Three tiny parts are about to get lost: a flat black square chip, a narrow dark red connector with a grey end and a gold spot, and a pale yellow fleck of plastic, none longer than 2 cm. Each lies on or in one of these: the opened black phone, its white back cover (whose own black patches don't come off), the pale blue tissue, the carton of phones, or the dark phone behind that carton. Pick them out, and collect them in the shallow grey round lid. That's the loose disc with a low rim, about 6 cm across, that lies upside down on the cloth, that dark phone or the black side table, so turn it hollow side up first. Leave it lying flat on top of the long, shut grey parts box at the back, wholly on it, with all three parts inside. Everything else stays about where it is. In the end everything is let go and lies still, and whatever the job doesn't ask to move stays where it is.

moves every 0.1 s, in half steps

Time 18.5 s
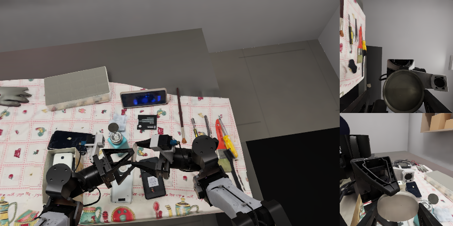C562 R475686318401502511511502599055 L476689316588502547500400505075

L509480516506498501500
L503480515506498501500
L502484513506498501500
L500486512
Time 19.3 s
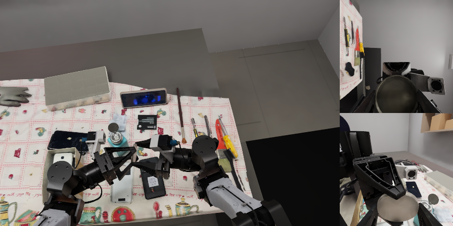C562 R475686318401502510511502599055 L477686318588501547500400502055

L500500502500500500495
L500500502500498500495
L500500502500500500495
L500500502500500500505
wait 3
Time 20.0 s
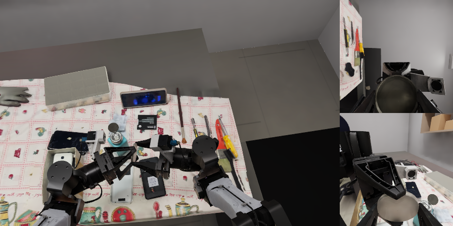C562 R475686318401501511511502599055 L477686318588501548500400502055

R500500498498500500518
R500500500498500500518
R500502500498500500512
R500504502
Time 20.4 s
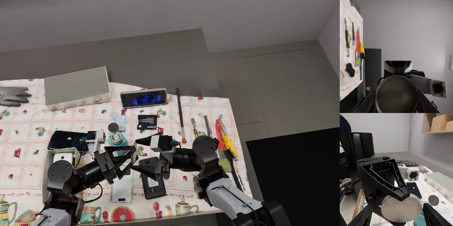C562 R475685317400501510510501600072 L477686319588501548500400503055

R499504504 L501498496
R499504504 L501498496
R518504501
R536504501
R543504498496506497523 L495500503501500504500
R543508496493510495523 L490502508501498506500
R552514491484518489513 L476506522501498514500
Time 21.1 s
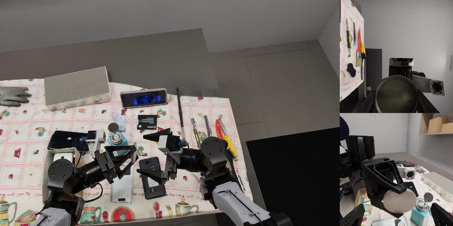C562 R481683317401501513513500599094 L476687320588503548502400503055

R569518492479528482500 L464510532500498520500
R582526495473534479500 L447518545500498531500
R584536495468538476500 L443530546497498538500
R561550499463530479500 L456538530494502531500
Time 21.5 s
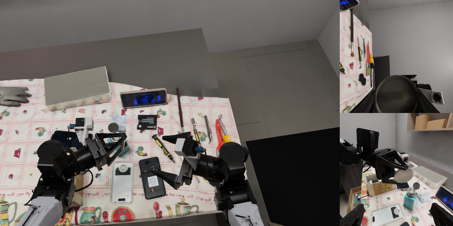C562 R493681315405508529529502596094 L468685329584513553516401499055

R560550505461530479500 L456552528488502534500
R565538510466532477500 L452560530485502536500
R563526512473530481500 L454548528488502532500
R566518508475530479500 L449544531491500535500
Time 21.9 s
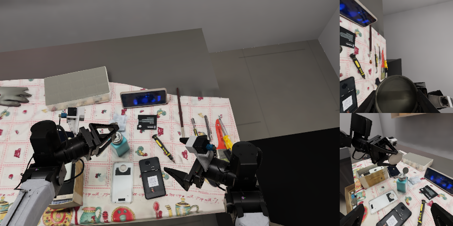C562 R502684317412520542544510589094 L461689336580528554532405502055

R568522508473530479500 L445550533491500539500
R561522509475526481500 L450546529490498535500
R564520506475526481500 L443546534491496539500
R566522504473528479500 L441548534488496541500
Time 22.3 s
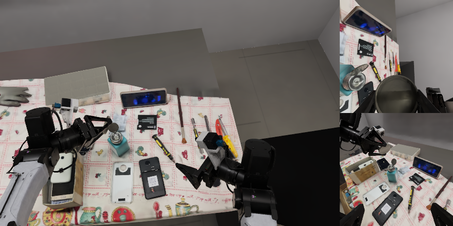C562 R512684319421532552558513580094 L453693343573542554548412504055

R560516505477526482500 L446542531491496537500
R562516503475526481500 L439544533491496539500
R568520505473528481500 L437548535488496541500
R562518503475524481500 L443542532490496535500
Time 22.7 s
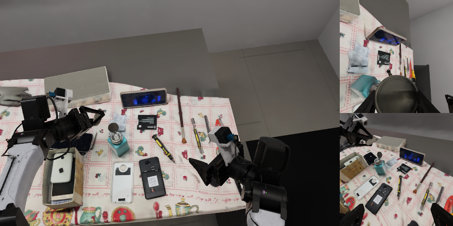C562 R522684321433544560571514569094 L444696352562555556563423506055

R564516504475524481500 L439544535491496537500
R567516502473526479500 L435546535490494541500
R561512501477524482500 L441538534491494537500
R565512502475526481500 L434540537491494539500
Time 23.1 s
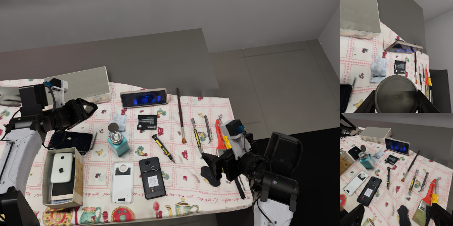C562 R532685323445555562580514558094 L436700359550566557576436508055

R569512501473528481500 L430542536488494541500
R563510501475524483500 L437538533490494535500
R567510502475526481500 L433542534489494537500
R571512501473526481500 L431544534488492541500
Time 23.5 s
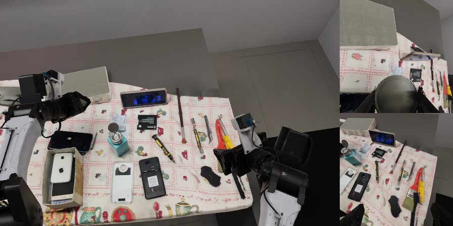C562 R541686325458566563588512546094 L428703367535574557586451510055

R565510502475524483500 L437538531491494535500
R569510501473526481500 L433540534491492537500
R573510499471528480500 L428542538488492541500
R565508498473526483500 L433536534489492537500
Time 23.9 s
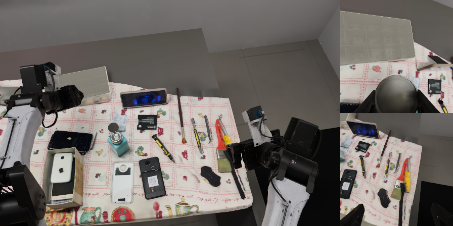C562 R551686327472576559594507535094 L419706375519579558594468513055

R565510498472526485500 L433538532489492537500
R560512495474524487500 L439540523488494532500
R558510494476524489500 L443536524490494531500
R546508494479520492500 L454534516491496525500
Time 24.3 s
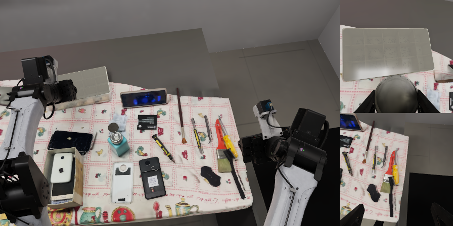C562 R560686329484583554597503525094 L412709381505582557597483515055

R532506492483516495500 L460532509490496521500
R524506490486512497500 L464526508490496519500
R520504490488510498500 L468524510491496517500
R516504491490510498500 L470526507491496515500
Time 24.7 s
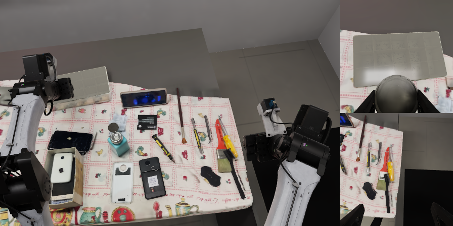C562 R563686329488585551598501521094 L408709384498582557598491516055

R516504493490508500500 L475528503492496513500
R513504494492508501500 L477528502492496511500
R513504494492508501500 L477526502492496511500
R513504494492508501500 L479524504492496509500
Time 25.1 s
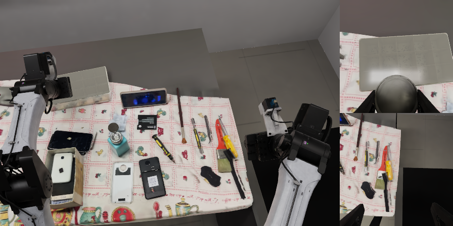C562 R564687329490586550598500520094 L405710386493582556598497517055

R511502494492508501500 L484524501493498507500
R509502494494506501500 L489524496491498504500
R507502493494506501500 L491524492491498502500
R505502493493504503500 L491522492494498501500
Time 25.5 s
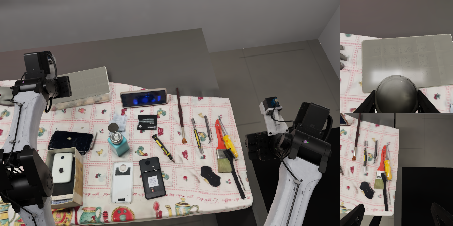C562 R564686329491587549598500519094 L404711387491582556598499518055

R505502493493504503500 L493522493494498501500
R505504495496504501500 L493522493494498501500
R503504494 L493522493494498501500
R501502496 L495518495494498501500
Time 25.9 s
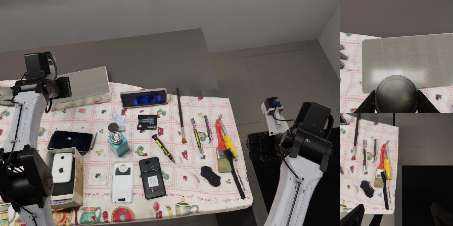C562 R565687328491588548599500517094 L404712386490583555598500518055

L497514495
L497508495
hold
L498492502
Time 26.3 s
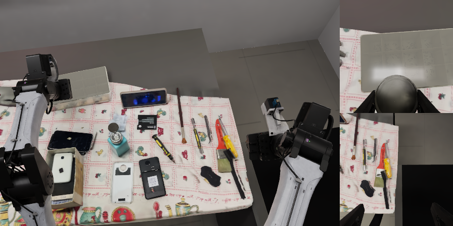C562 R565687328491588547599501517094 L404714386490584553598500519055

L498492502
L500492502
L500492502
L500492502
L500492502
L500492502
L500494502
L500496500
hold
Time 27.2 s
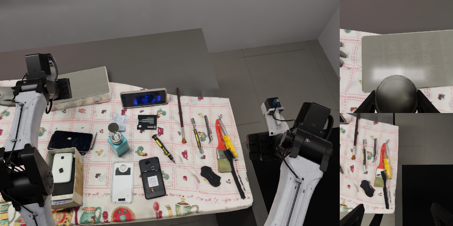C562 R565687328491588547599501517094 L403714386490584553598500519055

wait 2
L499504506
L497510514
L492530531
L487554546
L488576545
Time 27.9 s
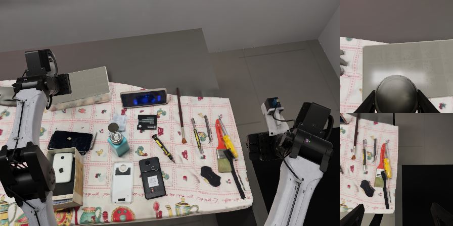C562 R565687328492588547599501517094 L402715392489582556598500519055

L490582535492500499500
L494566519492500497500
L497546514
L501528508
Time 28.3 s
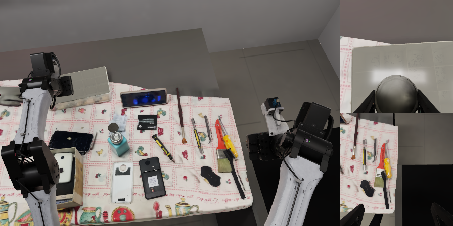C562 R565687328492588547599501517094 L400723395489584553598500519055

L501524506
L503522507
L503522507
L501522506
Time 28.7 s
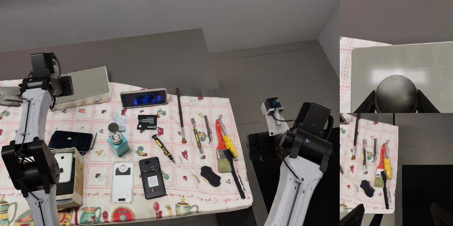C562 R565687328492588547599501517094 L400724396489584554598500519055

L501520504
L504520503498502500515
L504520503498500500515
L504518503498500500510
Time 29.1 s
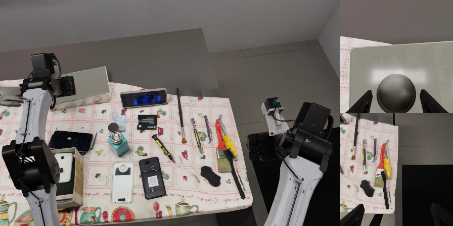C562 R565687328492588547599500517094 L400725396489584553598500519068

L504512503
L503504505
hold
L502484500
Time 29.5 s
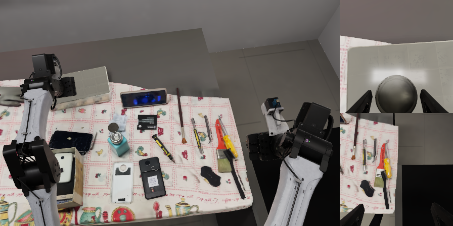C562 R565687328492588547599500517094 L400726396489584553598500519069

L503468494
L503458492
L504456489
L507454475493490495500
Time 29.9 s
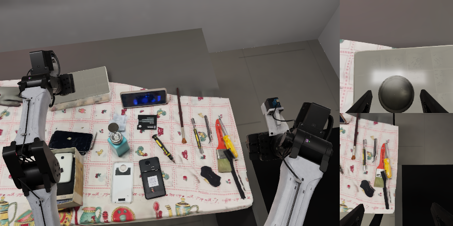C562 R565687328492588547599500517094 L400721396489583554598500520069

L509458461488482490500
L513474441481470484500
L515492428475460479500
L517500418471454478500
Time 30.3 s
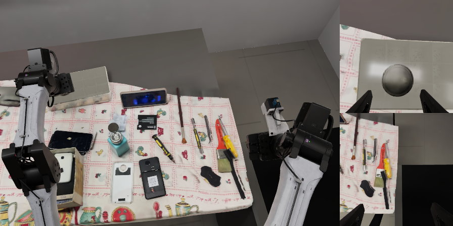C562 R565687328492588547599500517094 L400720391489588546595495532069

L518492414474450477500
L518486412473450479460
L521478410475448479460
L518468414477448480471
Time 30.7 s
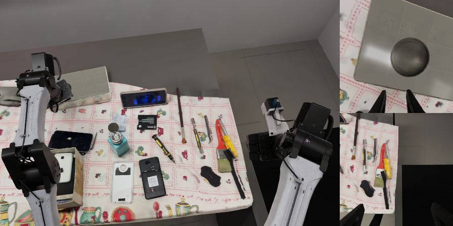C562 R565687328492588547599500517094 L402724381490595531584492553028

L518468412477448480492
L518468412475448479500
L521474408473448479500
L523476407474448477500
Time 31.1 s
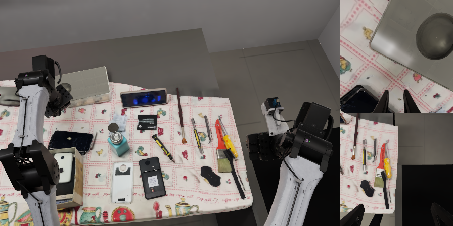C562 R565687328492588547599500517094 L404725371493598518569492572022

L526474405474450477500
L525472407476450477500
L520468416477452480500
L515468428481460482500
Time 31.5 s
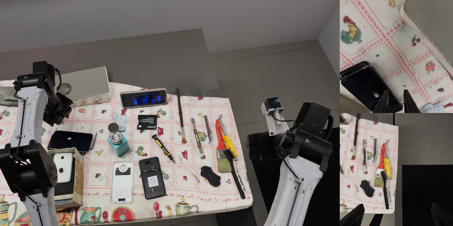C562 R565687328492588547599500517094 L407726362500600507551494586022

L514468435484466485500
L514470437484470487500
L515468442486474487500
L512466447488478490500
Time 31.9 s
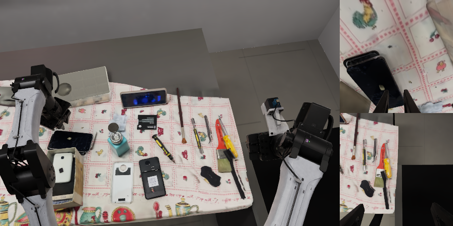C562 R565687328492588547599500517094 L408727357504600501540497592022

L511466449488480490500
L510466455491484492500
L510466455491484492500
L511466453489484492500
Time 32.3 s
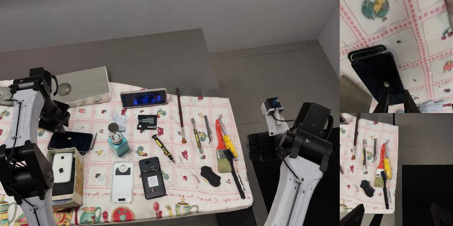C562 R565687328492588547599500517094 L408727355507600499534499594022

L510464459491484492500
L507466461491488494500
L509466463492492497500
L509466465492494497500
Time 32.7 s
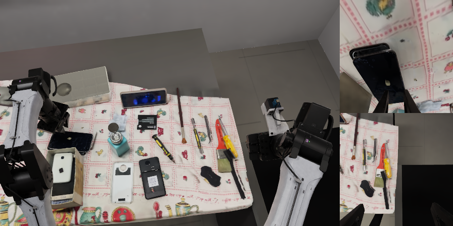C562 R565687328492588547599500517094 L408727354509600498531499595022

L509466465494494497500
L508464467494494497500
L505466471494496497500
L503476482
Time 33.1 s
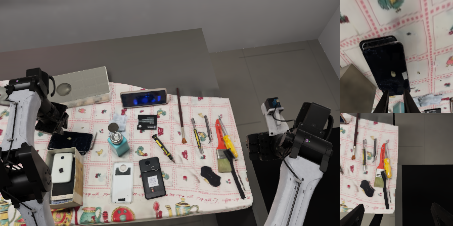C562 R565687328492588547599500517094 L409723351510599497529500596022

L502494490
L501502496
L500504502
L499504504
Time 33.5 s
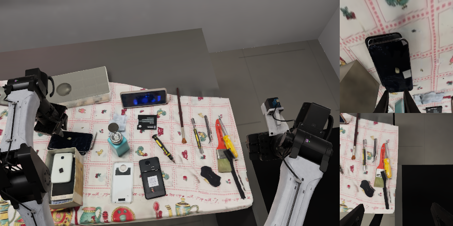C562 R565687328492588547599500517094 L410722349510599495528502596022

L499504504
L499504504
L499504504
L499504504
L499504504
L499504504
L499504504
L501524504
L506540501
L508554499
L509542496
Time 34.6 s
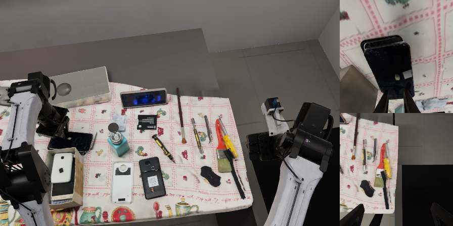C562 R565687328492588547599500517094 L410727349510599495528502596022

L510530502
L510528502
L511530498
L511526496
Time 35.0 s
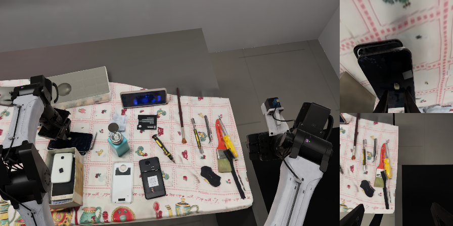C562 R565687328492588547599500517094 L410732349510599495528501596022

L511518498
L509520496
L509520496
L509524494
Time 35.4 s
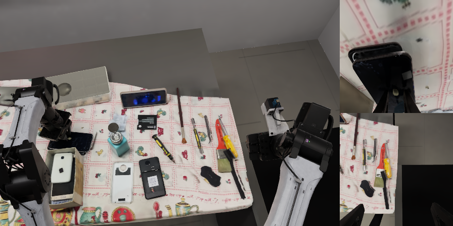C562 R565687328492588547599500517094 L409734350510599496528501596022

L509518494
L509514494
L509510494
L510510492
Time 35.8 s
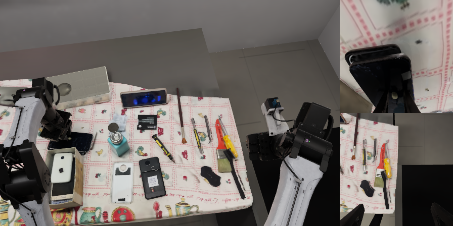C562 R565687328492588547599500517094 L409735350510599497528500596022

L510510490
L510510490
L508508491
L507508493
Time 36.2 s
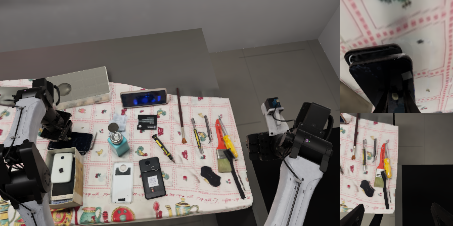C562 R565687328492588547599500517094 L410735350510599497528500596022

L507506493
L507506493
L507506493
L505506493
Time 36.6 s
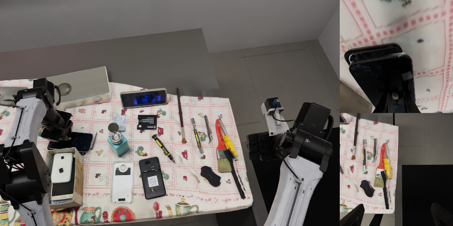C562 R565687328492588547599500517094 L410735350509600497528500596022

L505506493
L505506495
L505506495
L505506495
L505506495
L503506494
L503506494
L503506494
L503504494
L503506494
L503504494
L503504494
L503504494498500500484
L503504494498500500484
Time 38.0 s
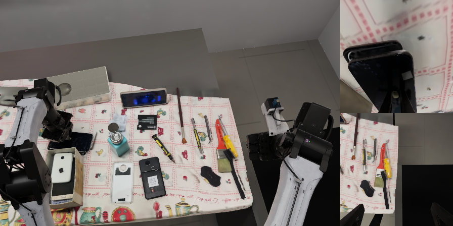C562 R565687328492588547599500517094 L411735350510599497528500596010

L499504496498500500493
L494506497
L494504497
L494504497
L492490501
L489476504
L489440504
